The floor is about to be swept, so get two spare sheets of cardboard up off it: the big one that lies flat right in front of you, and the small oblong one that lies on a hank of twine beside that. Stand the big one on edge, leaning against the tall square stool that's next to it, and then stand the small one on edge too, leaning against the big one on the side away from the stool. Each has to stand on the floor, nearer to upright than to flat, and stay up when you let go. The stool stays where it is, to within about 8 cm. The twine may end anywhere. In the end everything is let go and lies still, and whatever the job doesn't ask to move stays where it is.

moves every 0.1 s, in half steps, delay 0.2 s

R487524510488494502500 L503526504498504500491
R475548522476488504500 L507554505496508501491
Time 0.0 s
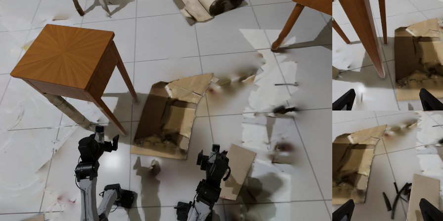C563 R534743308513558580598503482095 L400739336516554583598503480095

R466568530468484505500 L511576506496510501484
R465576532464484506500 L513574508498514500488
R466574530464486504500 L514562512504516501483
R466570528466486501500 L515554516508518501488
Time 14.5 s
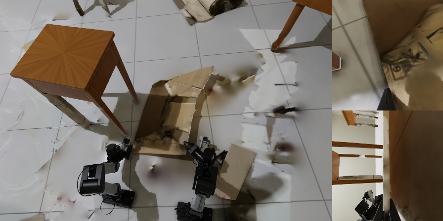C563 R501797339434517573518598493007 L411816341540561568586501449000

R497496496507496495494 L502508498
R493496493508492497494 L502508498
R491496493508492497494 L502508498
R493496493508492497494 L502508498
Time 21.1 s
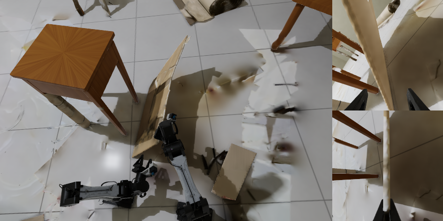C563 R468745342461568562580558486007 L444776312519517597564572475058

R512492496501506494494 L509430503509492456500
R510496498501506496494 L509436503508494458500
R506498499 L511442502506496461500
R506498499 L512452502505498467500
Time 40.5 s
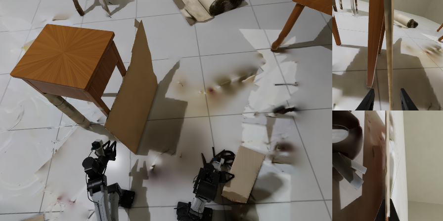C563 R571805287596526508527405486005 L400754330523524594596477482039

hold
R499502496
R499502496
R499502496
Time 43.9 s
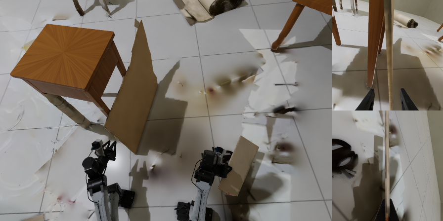C563 R562773292582556514557425466004 L400754330523524594596477482039

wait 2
R475492510502498502497 L477498510495494509500
R446484519503496508497 L453496520493488517500
R427478524504496510497 L432496529490484526500
R425480514502502512497 L428500530487484530500
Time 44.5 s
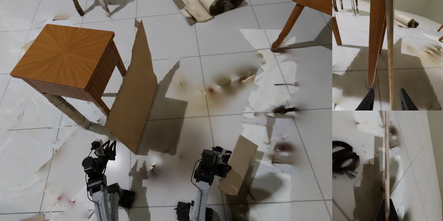C563 R559772294581556517558426466004 L398753331521525594596478484039

R427488501498506511497 L427504528485484533500
R431490497498508511497 L427502526485482535500
R432488495497508509497 L425502524486480537500
R435484496497508509497 L423502524486480537500
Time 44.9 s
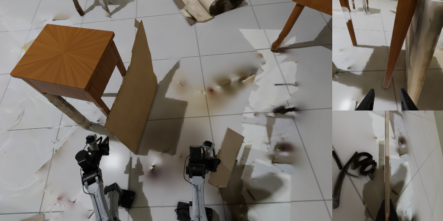C563 R545767302575561525566433467004 L387752336510533594599489493039

R433484499497506509497 L419502523486480537500
R433484499497506509497 L417502523486478537500
R431490499497504509497 L441502513488484528500
R431496501496504511497 L466498503493490519500
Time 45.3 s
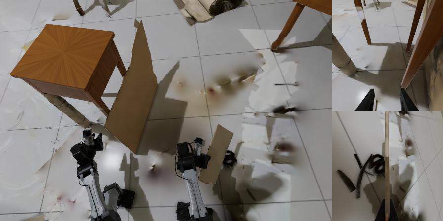C563 R530762307570565529571439465004 L374753342495542591600505504039

R430506503496504513497 L483498497496494513500
R430512507496502515497 L489500496497496509500
R428518507499500516497 L491502495497496507500
R427522510499498516497 L493502495
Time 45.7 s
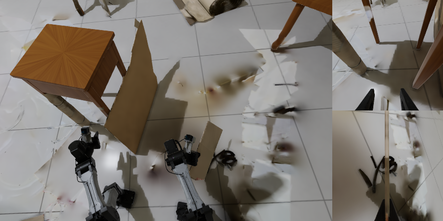C563 R518761310565569532576445465004 L370752343490543590599511506039

R425524514501498516497 L495502495
R424524518501498516497 L497502496
R424524520501498518497
R423524522503496518497
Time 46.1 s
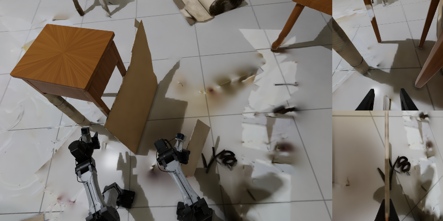C563 R505762314556574537582455466004 L369753343487544589599513507039

R421524525503496518497
R419524525503496518497
R419524527503496518497
R420526529505494517497
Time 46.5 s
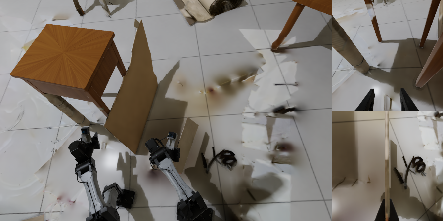C563 R490765318546578542588466468004 L369753343487544589599514508039

R420526529505494517497
R418526529505494519497
R416524532505494519497
R416524532505494519497
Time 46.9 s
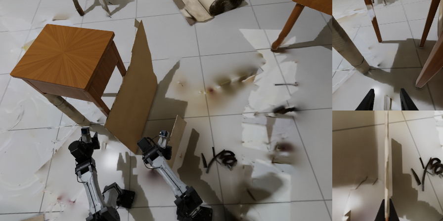C563 R478767322537581547592476470004 L369752343487544589599514508039

R414524532504494515497
R414526532504494514497
R414528530502496510497
R417530527
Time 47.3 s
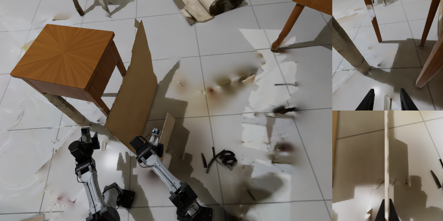C563 R464769327526582552595487472004 L369752343487544589599514508039

R417530525
R421532523
R428536518495502495497
R433536515494502491497
